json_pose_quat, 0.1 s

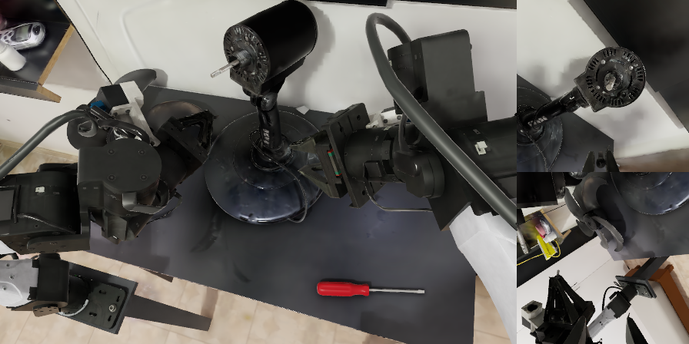R 246 -83 368, 16 76 -63, -54 -46 -70, 29. L 274 66 370, 95 -13 -29, 14 -64 76, 7. Camera 31 -144 781, 39 24 -89, 27 -95 -14
{"right": {"position": [0.246, -0.083, 0.368], "rotation": [0.428, -0.854, 0.292, 0.053], "gripper": 0.029}, "left": {"position": [0.274, 0.066, 0.370], "rotation": [0.300, 0.745, 0.303, 0.513], "gripper": 0.007}}

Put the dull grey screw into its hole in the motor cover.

{"right": {"position": [0.241, -0.092, 0.394], "rotation": [0.452, -0.847, 0.277, 0.041], "gripper": 0.030}, "left": {"position": [0.284, 0.064, 0.383], "rotation": [0.347, 0.684, 0.415, 0.489], "gripper": 0.000}}
